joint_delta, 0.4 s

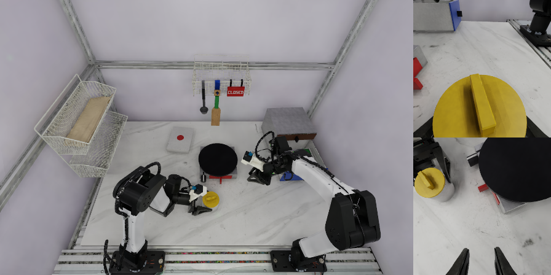R joints 12 88 63 -48 -32 -49, 297 -147 132, 14 57 -81, 92 -37 -11, 31. L joints -25 113 25 56 62 27, 224 31 38, -2 -97 -26, -100 1 3, 72. Camera -126 54 890, 65 -1 -76, 0 -100 1

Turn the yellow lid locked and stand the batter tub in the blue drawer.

R605528499543421428501 L501544508575507480489
